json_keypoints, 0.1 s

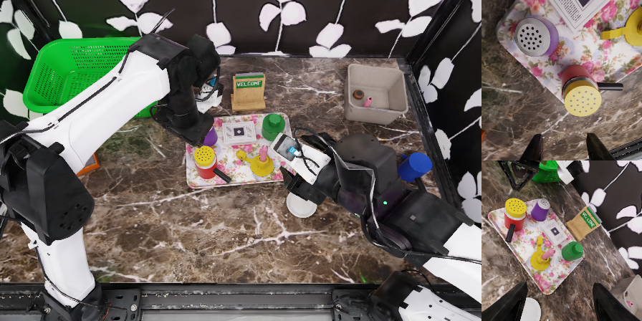R 262 -114 220, 71 44 -55, 69 -56 45, 65. L 342 103 148, 2 -1 -100, -56 -83 0, 42. Camera -3 -2 719, 45 -1 -89, 0 -100 1
{"right": {"points": [176.1, -166.9, 285.5, 232.0, -90.6, 200.2, 291.1, -138.3, 238.9]}, "left": {"points": [339.3, 104.2, 267.9, 324.5, 77.3, 147.8, 359.5, 128.6, 148.1]}}

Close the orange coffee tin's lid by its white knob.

{"right": {"points": [176.1, -166.8, 285.5, 231.6, -90.4, 199.8, 291.4, -138.6, 238.9]}, "left": {"points": [341.3, 148.9, 282.8, 331.2, 121.3, 162.4, 359.0, 176.8, 163.4]}}
